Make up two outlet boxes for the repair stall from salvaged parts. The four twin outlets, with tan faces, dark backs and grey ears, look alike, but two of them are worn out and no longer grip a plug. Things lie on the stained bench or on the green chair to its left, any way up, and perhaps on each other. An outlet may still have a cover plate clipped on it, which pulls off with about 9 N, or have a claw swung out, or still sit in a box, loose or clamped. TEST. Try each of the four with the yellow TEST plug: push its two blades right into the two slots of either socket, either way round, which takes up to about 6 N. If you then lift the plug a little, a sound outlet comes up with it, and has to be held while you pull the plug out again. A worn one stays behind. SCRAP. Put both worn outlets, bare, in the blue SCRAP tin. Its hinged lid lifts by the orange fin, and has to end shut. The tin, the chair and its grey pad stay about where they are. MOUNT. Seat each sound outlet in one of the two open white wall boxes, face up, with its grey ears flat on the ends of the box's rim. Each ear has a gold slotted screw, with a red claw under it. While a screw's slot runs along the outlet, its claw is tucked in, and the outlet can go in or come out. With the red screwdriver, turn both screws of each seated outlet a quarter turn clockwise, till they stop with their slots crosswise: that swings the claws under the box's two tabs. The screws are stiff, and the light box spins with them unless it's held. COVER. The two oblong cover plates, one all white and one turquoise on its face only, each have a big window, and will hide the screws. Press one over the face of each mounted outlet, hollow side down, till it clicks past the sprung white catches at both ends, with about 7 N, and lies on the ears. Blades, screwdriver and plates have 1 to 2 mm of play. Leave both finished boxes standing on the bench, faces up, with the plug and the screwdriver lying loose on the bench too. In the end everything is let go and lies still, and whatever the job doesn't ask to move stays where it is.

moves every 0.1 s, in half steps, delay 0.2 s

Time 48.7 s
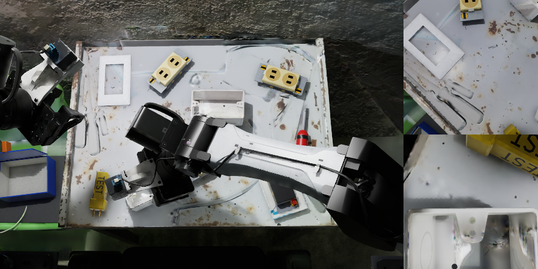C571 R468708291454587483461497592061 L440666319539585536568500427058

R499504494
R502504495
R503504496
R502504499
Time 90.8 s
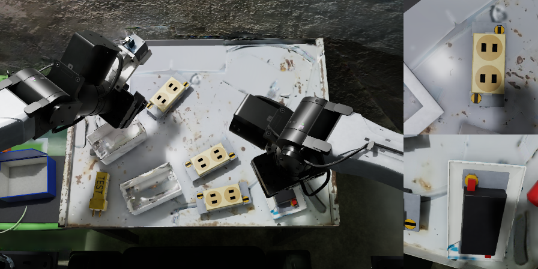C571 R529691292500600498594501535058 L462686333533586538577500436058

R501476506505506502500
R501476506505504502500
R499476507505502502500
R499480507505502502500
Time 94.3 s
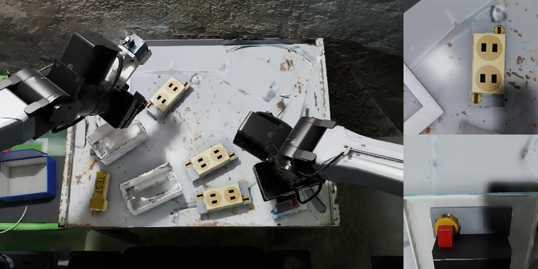C571 R531709293500600501596500529058 L462686333533586538577500436058

hold
hold
R501500497500500500493
R501500497500500500493
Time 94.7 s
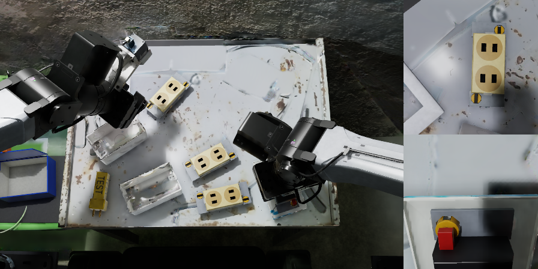C571 R531709293499600501595500530058 L462686333533586538577500436058

R501500497500500500486
R499500498500500500486
R499500498500500500486
R499500498500500500488
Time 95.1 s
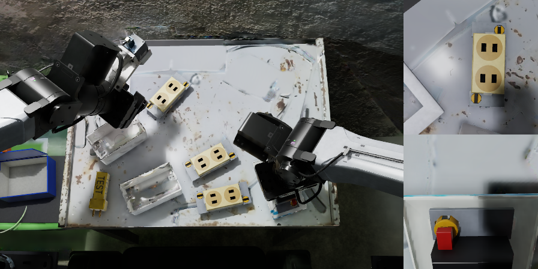C571 R531709293499600501595500530040 L462686333533586538577500436058

R500498500500500500489
R500500500500502500493
R500500500500502500493
R500500500500500500493
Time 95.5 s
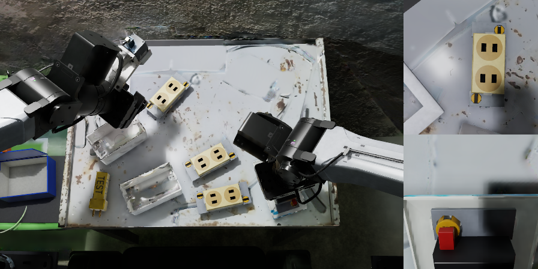C571 R531709293499600501595500530039 L462686333533586538577500436058

hold
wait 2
R500480500 L512490494512510496534
R500462500 L524480485524520494534
R500438500 L539462475544536489518
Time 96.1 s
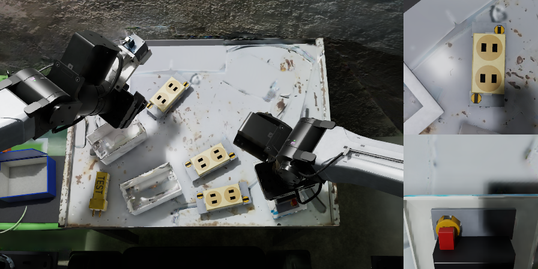C571 R531709293499600501595500530039 L462686333533586539576500436074

R498414501 L558444472561550482500
R494390501502502521490 L567432477574558478500
R497378495501502538490 L574422482582562476500
R507374487500506565490 L581416483586566474500
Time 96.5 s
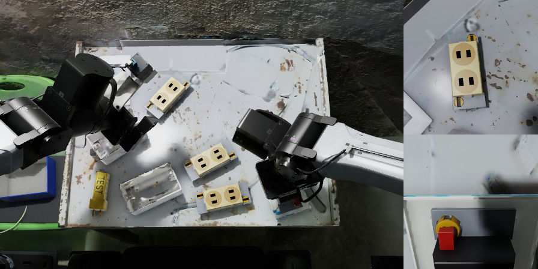C571 R531703293500600500595500530039 L467682325547574548562511422092

R512382480497506582490 L586408478589568472500
R512392476496506597490 L586404474590570469500
R493388477496504606490 L586398467592572468500
R473370482501502614490 L584394463592572468500
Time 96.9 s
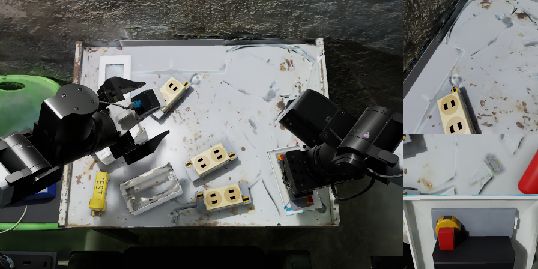C571 R537686290468595500592532522039 L476675321570549552538537415092

R464348483504500617490 L583398460592572468500
R452316482506498616490 L579412452591572471500
R448292482506496612490 L575420445589574472500
R447294480508494597490 L571420441589574472500
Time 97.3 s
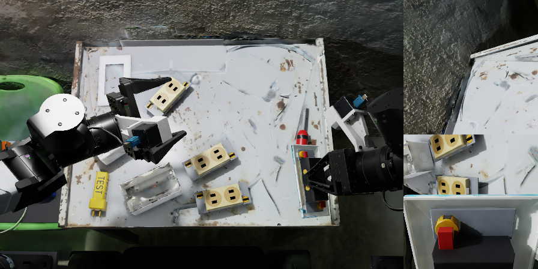C571 R538671287426567505567573513039 L488662317590518539518566427092

R453306479507494584490 L570414439591574471500
R466342482507494566490 L568404440594574467500
R476370488507496553490 L564410437594574467500
R484406490508494537490 L562424437591572471500
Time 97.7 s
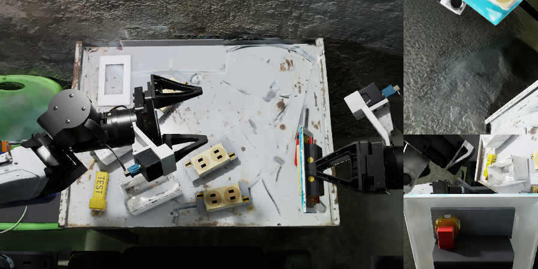C571 R532647286406534507534593512039 L499652309600497507506589455092

R489430492509494527490 L559440436586570476500
R492446493512494519490 L550456440578564480500
R494452492515494517490 L545470443568560483500
R495456491516494514490 L533494456550548492500
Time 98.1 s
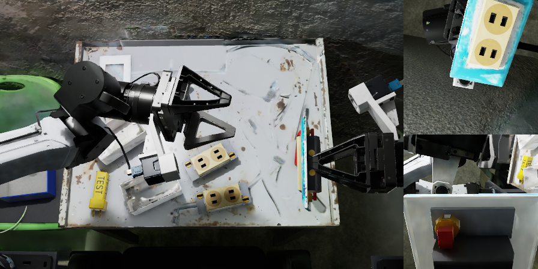C571 R531641285403525507525596509039 L508638302595487470513599496092

R495456491516494514490 L526510468535536498500
R496460493515496512490 L516526483518524504500
R498466496513498511490 L512530494506514508500
R499476498508498507490 L512534501498508510500
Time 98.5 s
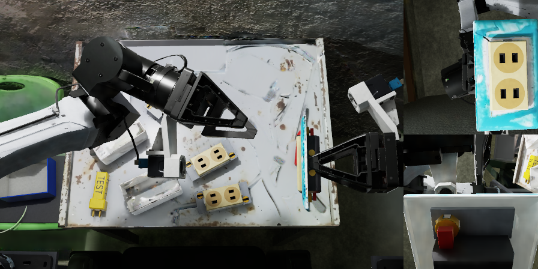C571 R530638285402521506522597512039 L512632295586490449522596518092

R498486501505500504490 L513530504496504509500
R499496503 L513526507495502507500
L513526507493502508500
L512522505495502507500
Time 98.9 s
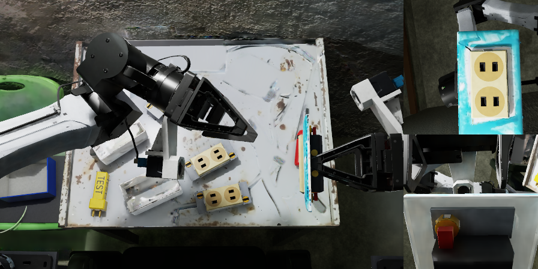C571 R530635284402517505518597516039 L512634295584492447522596520092

L508512503496502505500
hold
hold
hold
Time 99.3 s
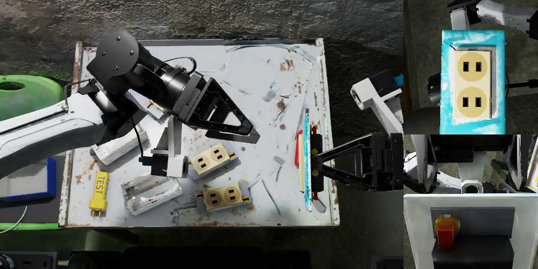C571 R530635284402517505518597516039 L513637296584493446519597517092

hold
L517496489
L535496480498500501500
L553494468
L560496471
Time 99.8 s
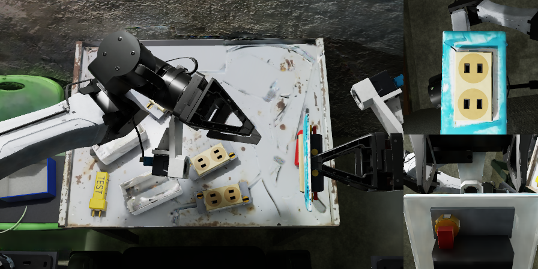C571 R530635284402517505518597516039 L515636294583493445519597517092

L545502486499492503500
L540504495499490503500
L535506498499490503500
L535502498500490500500
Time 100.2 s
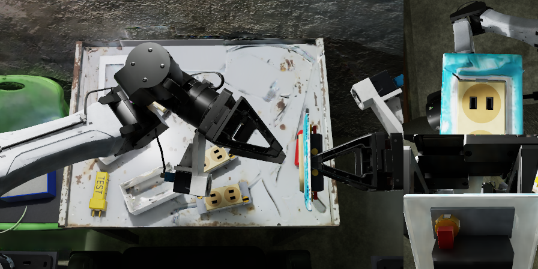C571 R530635284402517506518597516039 L522635287582493443519597516092

L531504495500492500500
L524502499500492500500
L520502503500492500500
L518500504502492499500
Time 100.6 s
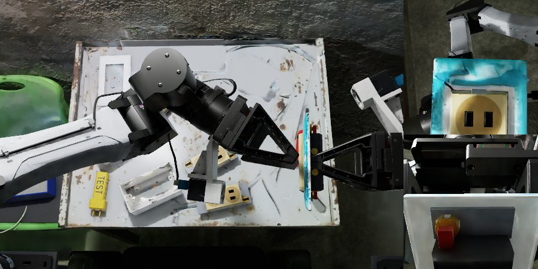C571 R530635285402517506518597516039 L527635285583493444518597515092

L519500502502494499500
L521500498
L520502499
L514502502
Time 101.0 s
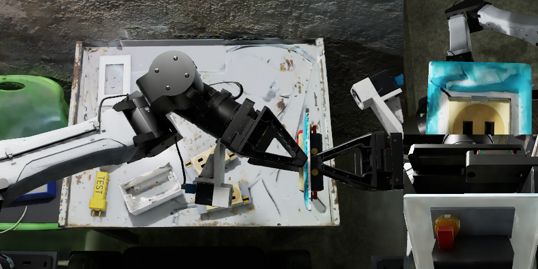C571 R530635285402517506518597516039 L529635284583493445518597515092

L508502507
L505502509
L505500509
L505500509
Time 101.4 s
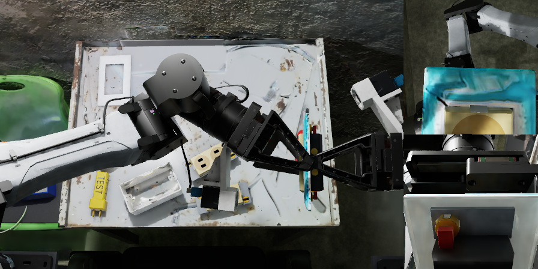C571 R530636285402518506518597516039 L530635283583494445518597515092

L504500507
L503500505
hold
hold
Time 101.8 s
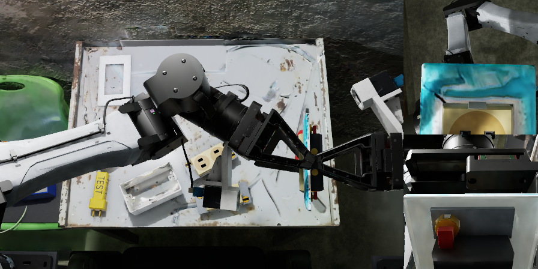C571 R530636285402518506518597516039 L531635284584494446518597516092

hold
L498500501500500500495
L498500501500500500495
L499500498500500500490
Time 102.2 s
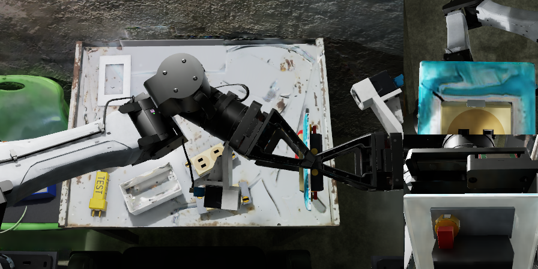C571 R530636285402518506518597516039 L531635284584494447518597517090

L499500498500500500490
L499500498500500500490
L498500501500500500490
L499500498500500500490
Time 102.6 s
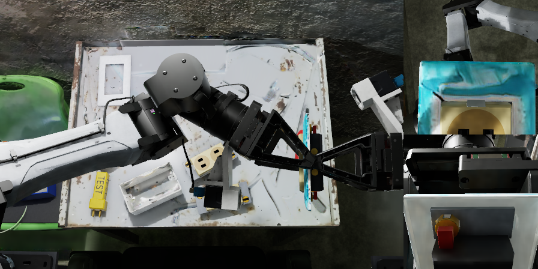C571 R530636285402518506518597516039 L531635284584494447518597517076

L499500498500500500490
L499500498500500500490
L498500501500500500495
L498500501500500500495
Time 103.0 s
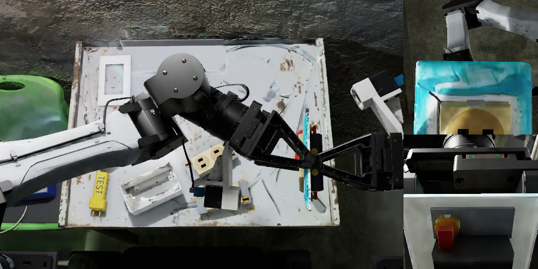C571 R530636285402518506518597516039 L531635284584494447518597516071

L497500499500500500495
L499500498500500500505
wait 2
L490502503
L482502505
L474504502
L469502500
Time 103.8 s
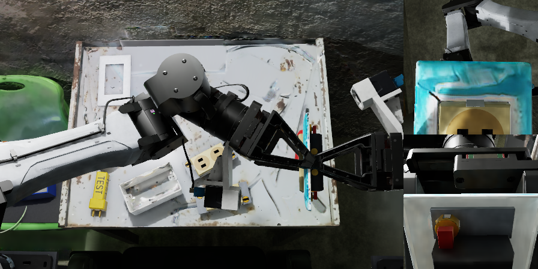C571 R530636285402518506519597515039 L531636285585494447518597516071

R502492499 L462498500
R503490496 L457496500
R503490496 L458496501
R501492497 L462492500
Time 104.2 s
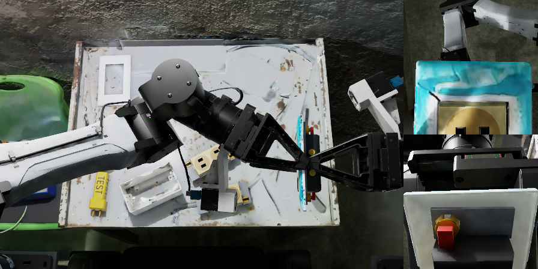C571 R530637284402519505520597514039 L528638285585494448517597516071

L462480497502504495500
L460474496503504494500
L462470497503504494500
L462472497503504494500
